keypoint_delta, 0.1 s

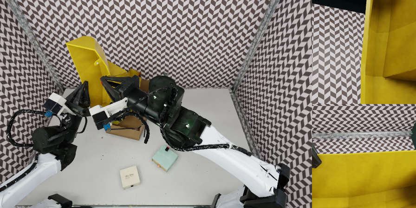R -137 336 359, -84 -10 54, 9 -99 -5, 14. L -227 395 412, 38 -67 64, 89 9 -44, 3. Camera 870, 0 77 64, 100 0 0

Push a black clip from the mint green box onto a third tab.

R501501501498490495495516496 L501501500496501505504502501
